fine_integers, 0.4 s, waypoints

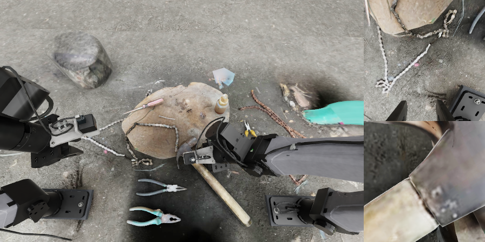R 167 -82 228, 17 44 -88, 95 16 27, 28. L 144 266 390, 12 -21 -97, -93 -37 -4, 36. Camera 37 -12 808, 40 1 -92, 3 -100 0
16717,-8235,22826,-18137,-22847,-7027,2809,14362,26553,39008,24994,-16983,3363,3568

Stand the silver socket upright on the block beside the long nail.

16840,-8030,22653,-18177,-22843,-7073,0,14402,26551,39021,25034,-16928,3253,3568
